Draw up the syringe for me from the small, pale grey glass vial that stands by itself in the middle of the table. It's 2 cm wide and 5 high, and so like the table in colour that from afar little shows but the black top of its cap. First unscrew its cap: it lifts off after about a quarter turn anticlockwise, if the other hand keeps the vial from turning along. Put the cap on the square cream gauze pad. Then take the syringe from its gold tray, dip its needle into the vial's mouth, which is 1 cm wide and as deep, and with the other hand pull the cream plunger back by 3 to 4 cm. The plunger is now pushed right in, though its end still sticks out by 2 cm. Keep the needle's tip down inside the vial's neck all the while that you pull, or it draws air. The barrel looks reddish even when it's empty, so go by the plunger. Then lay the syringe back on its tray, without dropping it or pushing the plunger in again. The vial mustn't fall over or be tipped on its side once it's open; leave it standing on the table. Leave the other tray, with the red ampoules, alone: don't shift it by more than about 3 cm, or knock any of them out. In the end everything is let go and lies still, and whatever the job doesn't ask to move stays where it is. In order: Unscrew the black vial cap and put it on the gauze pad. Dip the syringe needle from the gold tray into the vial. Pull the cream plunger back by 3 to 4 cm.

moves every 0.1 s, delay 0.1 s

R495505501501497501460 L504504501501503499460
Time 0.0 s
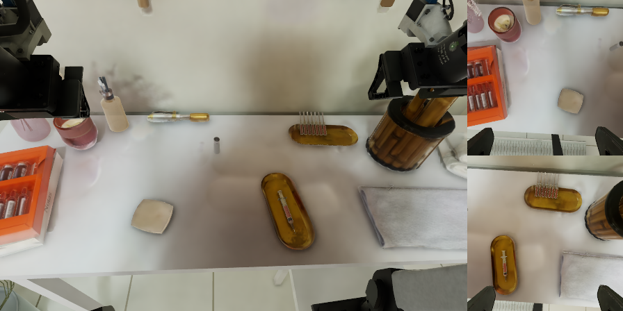C550 R567569342492590543599503512093 L438565322499587550600498505092

R490509502501494502460 L507507503501505498460
R481516506503488505473 L515512510504511496463
R473517509506483507491 L522513517508517495481
R465519510508478509495 L528516519509522493491
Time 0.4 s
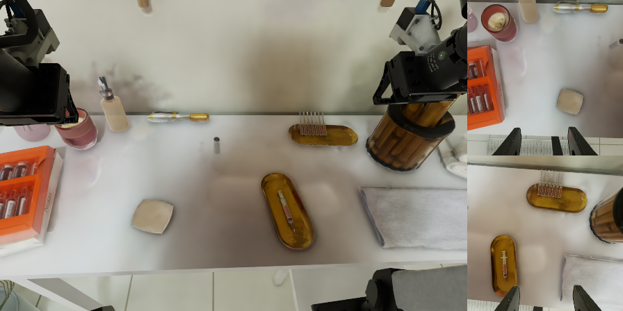C550 R565574344488590543599505516047 L439570324503587550600496501039

R461520510509476510500 L531515519509524492500
R469512505507481508500 L525507512508519494500
R469514505505481508500 L525508513507519493500
R468516509507480508500 L526512518508520493500
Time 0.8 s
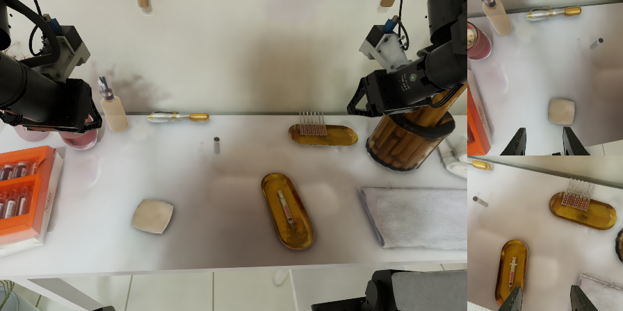C550 R557582348473586544593511534045 L444576329517583553598491483034

R471516508505482508500 L524513516507519493500
R469518507505480508500 L527516516506521492500
R466519510506478509500 L528516519507522492500
R461526510506475510500 L531517521509524491500
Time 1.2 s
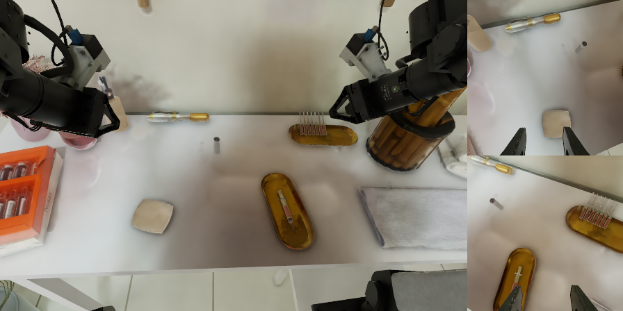C550 R551586351463581545587514547045 L448581333529579554594487469034

R459528510506474511500 L532519520509525490500
R469518505505480509500 L526511512507519492500
R469517504505480510500 L527511513507520492500
R466517507507478510500 L529511517509522492500
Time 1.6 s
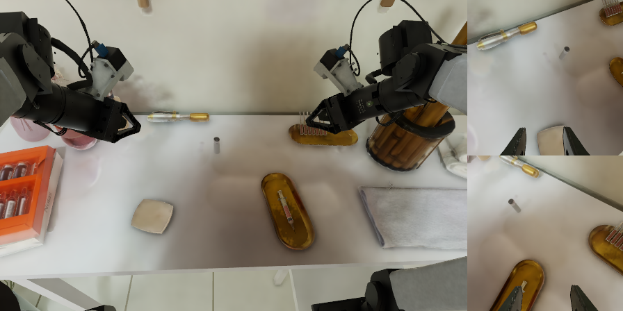C550 R541596356446575539573517567045 L454589340546572551584483448034

R471515504505482509500 L525510513507519493500
R470518502504481509500 L526513512507520492500
R469516505507480510500 L527510515510521491500
R462520509508476511500 L530514520511524490500
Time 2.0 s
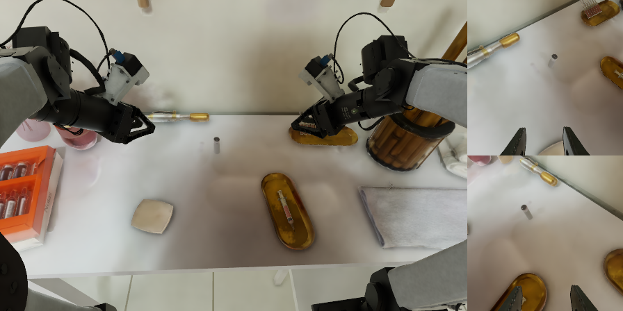C550 R533601359435568534559518579045 L459594345558567547573483434034

R460523509508474511500 L532516521511526490500
R459521510509473512500 L532511523513527490500
R459515513512472513500 L531502526516527490500
R460509516514473513500 L530497529518526490500
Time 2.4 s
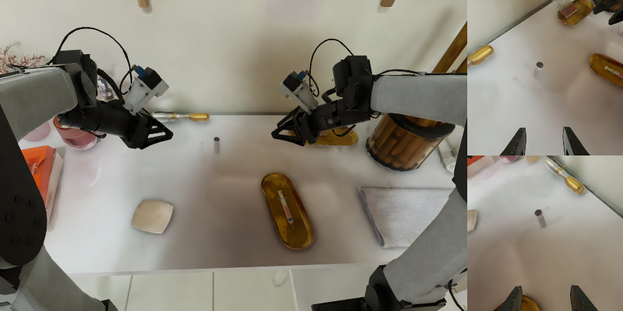C550 R523613363423561520538519590045 L466604351573560534555480419034

R462506517515474514500 L529499527518525489500
R462508515514474514500 L530504524517526489500
R462511514514474514500 L530507524516526489500
R471505508511480512500 L523500519515520491500
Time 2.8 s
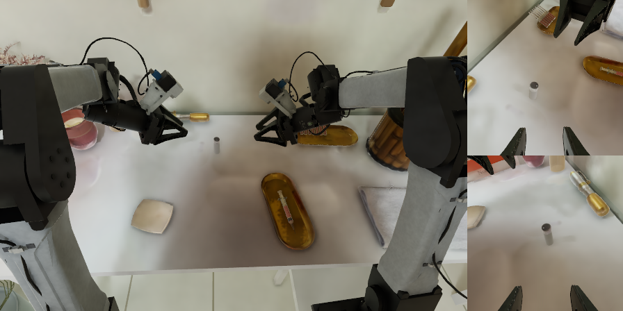C550 R513620368415552505514514598045 L473610359584550520532484407034

R473508507511481511500 L520501518516518491500
R475509508510483511500 L518502517515516491500
R477509508510485510500 L515502517514513492500
R481511503508488509500 L513508513511511492500
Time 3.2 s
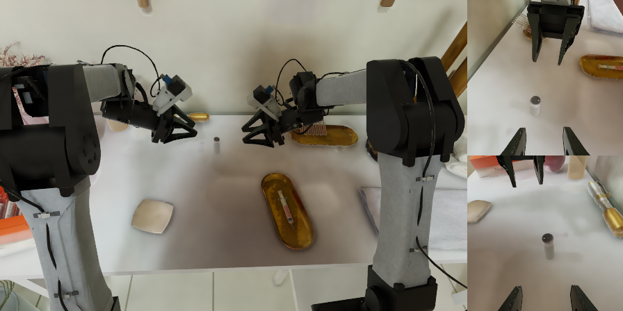C550 R505626371411546492496508600045 L477616364589544509514490402034

R485508503507491508500 L510506512510509493500
R487507503506492507500 L509506513510508493500
R488507502504493506500 L509506511508507494500
R489505502504494506500 L509503509507506494500
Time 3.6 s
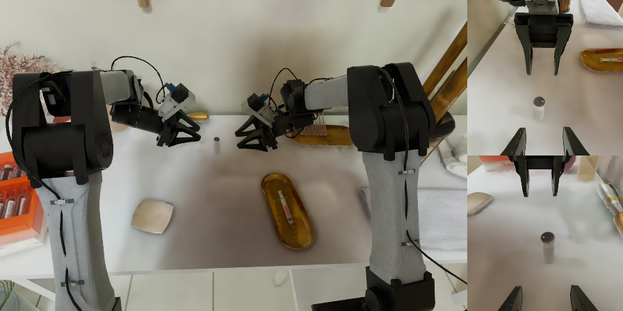C550 R502632372411543487487504599045 L478622366591541503506494400034

R489503502503495506500 L508500509507505495500
R490502501503496506500 L507498508507504495500
R490502501502496505500 L506498508506503495500
R491503501502496505500 L506499507505503495500
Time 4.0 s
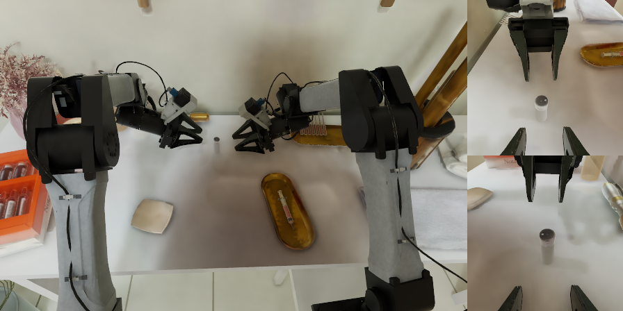C550 R501634372410542485484501599045 L479625368592540500502497400034

R492501501502497505500 L506498506504502495500
R495499499501498505500 L505496505503501495500
R497496498500498504500 L503493504503500495500
R497496498500498504500 L503493504502500495500
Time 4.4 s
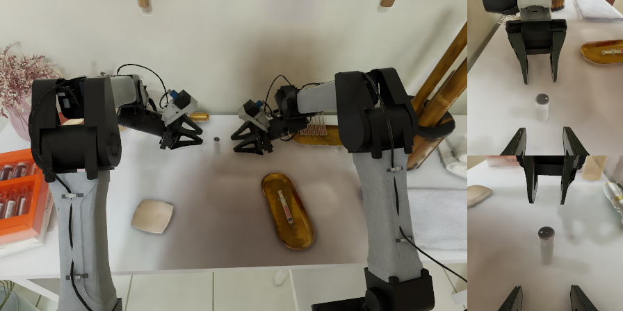C550 R500636373410541484483500599044 L479626368592540499500498400034

R497497499500499504500 L503493503502500495500
R496496500501499504500 L503493504503500496500
R497497499499499504500 L503493503502500496500
R497497499500499504500 L503493503502500496500
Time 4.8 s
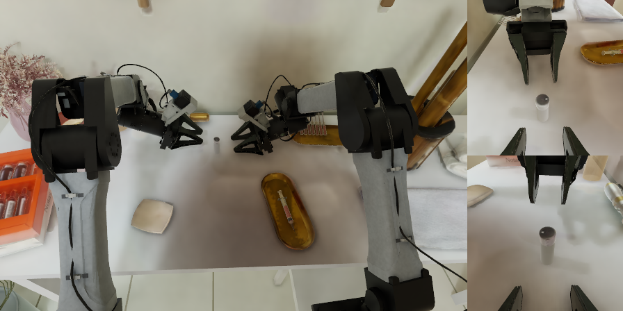C550 R500636373410541484483500598044 L479626368592539499500498400034

R497497499500499503500 L503493503502500496500
R497499499 L503494503502501496500
R498500500 L502496503502501497500
L502498503
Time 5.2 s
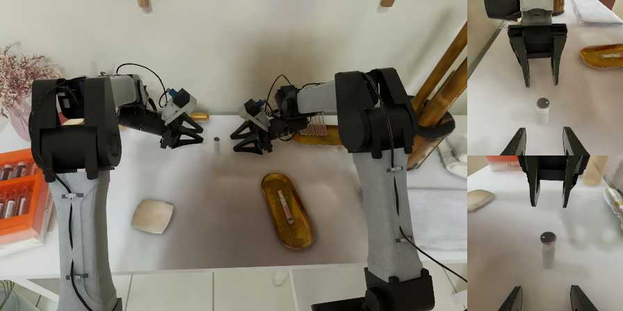C550 R500635372409538484482500598044 L480625368593537500500499400034

hold
hold
hold
hold
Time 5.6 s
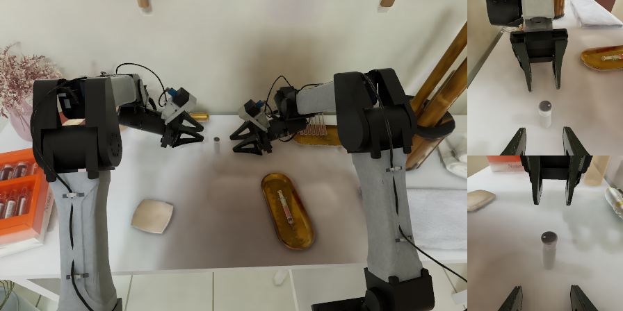C550 R499635372409538483482500598044 L480624369593535500500500400034

hold
hold
hold
hold
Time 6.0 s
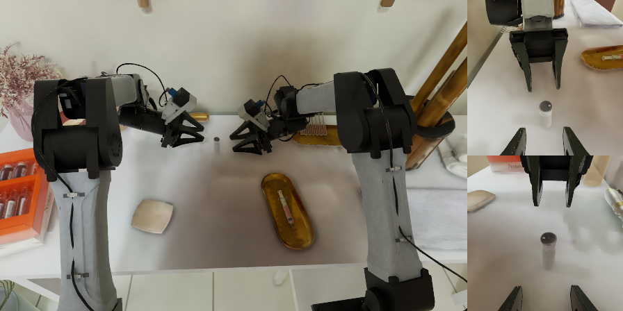C550 R499635372409538483482500598044 L480624369593536500500500400034

hold
R498505496498500500492 L503500497499500500494
R496510492497500499492 L506500495498500500494
R490513490496500499495 L514502495
R485516488494500498500 L520503494
R481517488492501498500 L522501494496499500500
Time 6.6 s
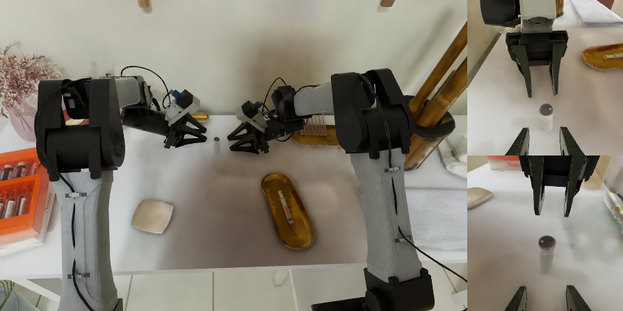C550 R497636373409538484481495598037 L483627369593536499498502400029

R481518488491501497500 L521497494495499500500
R489517488490502497500 L512490495496498500500
R494516490491503496500 L506492496497498500500
R497515493492503496500 L502494496498498500500
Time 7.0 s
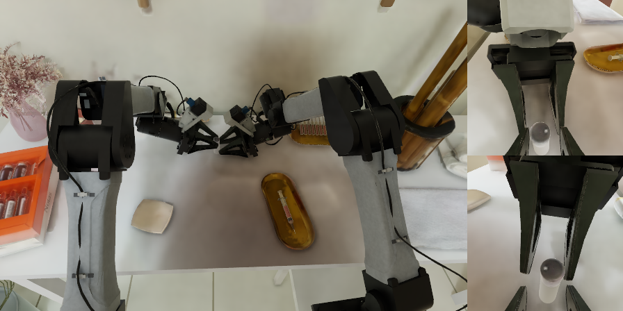C550 R490638371409536482479495598036 L489631368593536497497499400029

R498513494492503496500 L502496497
R498513493493502496500 L502497496498499500500
R499513493494502496500 L502496496
R499514494494502496500 L502497496
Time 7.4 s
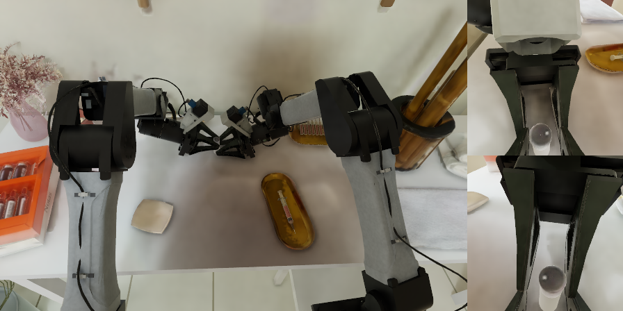C550 R488638371409536482480497598036 L490632369593536497498498400029

R499510498496502497500 L501494499500499500500
R500505502498502497500 L500490502501499500500
R501504501498502498500 L500490502
R501503502498502498500 L500490502
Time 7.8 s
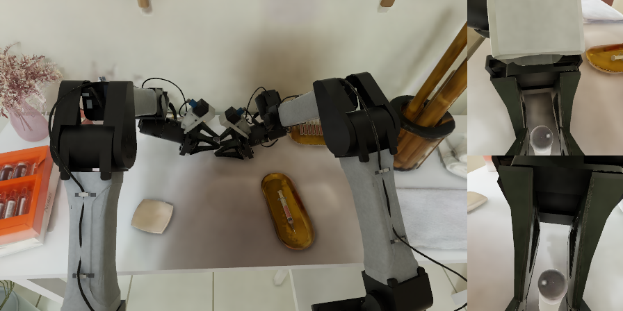C550 R487639370409536482480498598036 L491632369593536498498499400029

R501504501498502498500 L500490502
R501504501498502498500 L500490502
R501504500498502497500 L500490502
R501504500498502497500 L500491501
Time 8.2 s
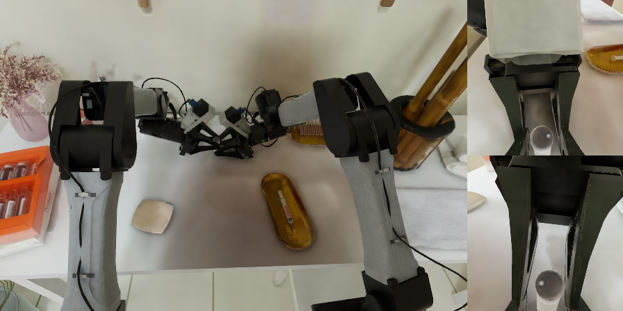C550 R487639371409536483480497598036 L491632369593536498498498400029

R501504500498501498500 L500491501
R501503499 L500491501
R501502499 L500492500
R501502499 L500494500
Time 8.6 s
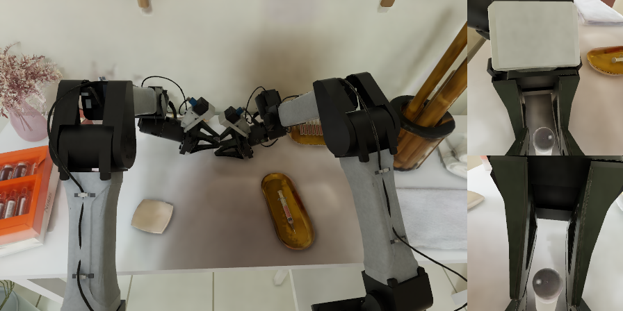C550 R487639371409538483481498598036 L491631369593536498499498400029

R501502499 L500498499
R501501499
L500503499
L500503499
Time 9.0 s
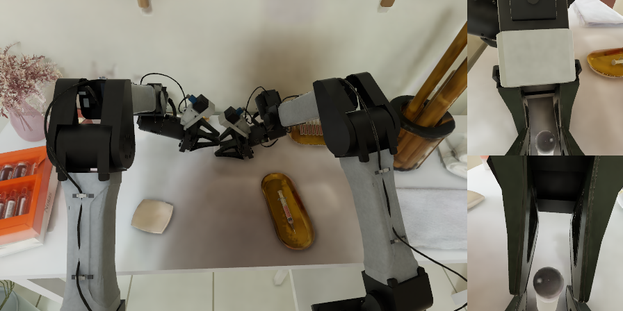C550 R487640371409538483481499598036 L491629370593536499499500400029

L500502499
L500502499
L500502499
L500502499
L500502499
L500502499
L500502499
L500502499
L500502499
L500502499
L500502499
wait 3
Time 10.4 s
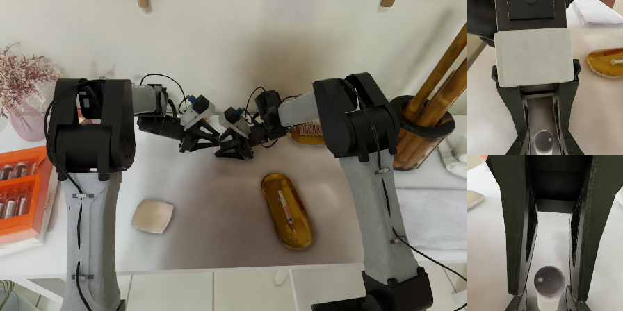C550 R487640371409538483481500598036 L491630369593536499499499400029

hold
R499500500500500500464
R499500500500500500464
R500500500500500500484
R500500500500500500484
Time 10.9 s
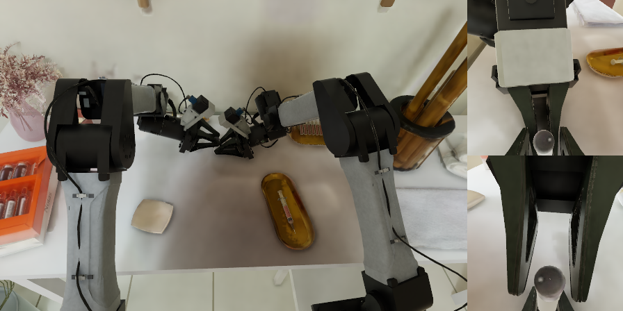C550 R487640371409538483481500598016 L491630369593536499499499400029

R500500500500500500484
L500500500500500500471
L500500500500500500471
L500500499499500500485
L500500499499500500485
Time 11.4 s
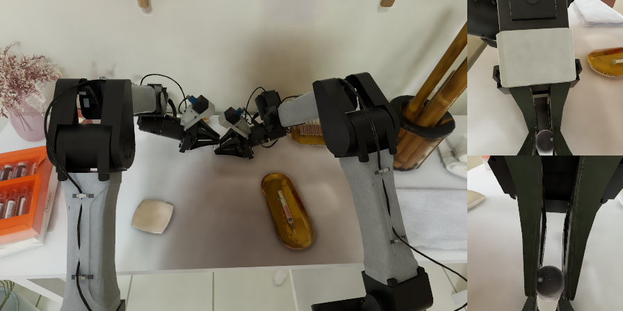C550 R487640371409538482481500598016 L491630370593536499499500400015

L500500500499500500485
R500495501501502500490 L500496501501498500490
R499491502502504501490 L500492502502496500490
R500492501501508500490 L500493499500491500490
R501493498498512499490 L500493498497487500490
R501494496495515498490 L500495497493483499490
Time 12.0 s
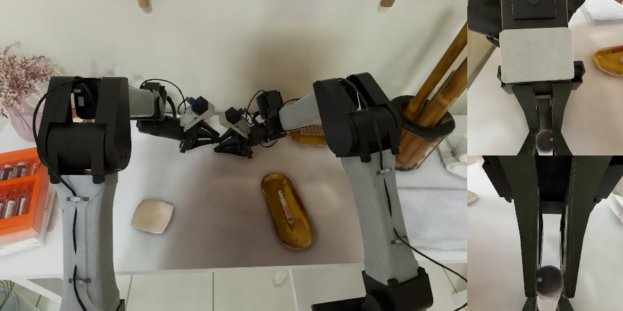C550 R487639373407536489485492599016 L491629371593535506504509400015

R501496495492517497490 L500496497489481499490
R501497494490518497490 L499497497487480498490
R501497496490519497490 L499497499488479498490
R501497498491520498490 L499496500489479498490
